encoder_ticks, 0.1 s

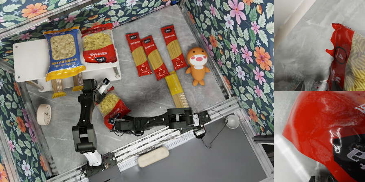R joints 71 111 64 -17 9 16, 166 94 23, 28 36 -89, 80 -60 1, 16. L joints -18 113 74 -33 13 44, 390 137 33, 19 -30 -94, -90 -44 -4, 37. Camera 51 44 1524, 17 -7 -98, -41 -91 0
2861,3311,2773,1859,2155,2231,16,1845,3339,2885,1674,2200,2545,37

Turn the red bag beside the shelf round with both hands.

2873,3289,2784,1850,2172,2250,16,1851,3349,2909,1630,2213,2560,37
